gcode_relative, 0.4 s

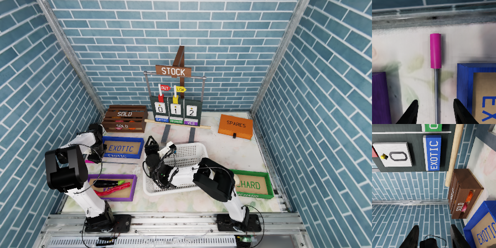R 339 120 209, 97 24 -1, -1 -1 -100, 40. L 319 449 58, 2 34 -94, 100 -5 0, 46. Camera -126 -51 893, 64 -1 -76, -1 -100 1

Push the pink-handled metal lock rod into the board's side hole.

T1 G91 G1 X0.0 Y0.3 Z-0.2 A0.0 B-0.1 C0.1 S39.7
T2 G91 G1 X0.7 Y4.8 Z-14.1 A0.1 B-0.2 C-0.1 S24.0
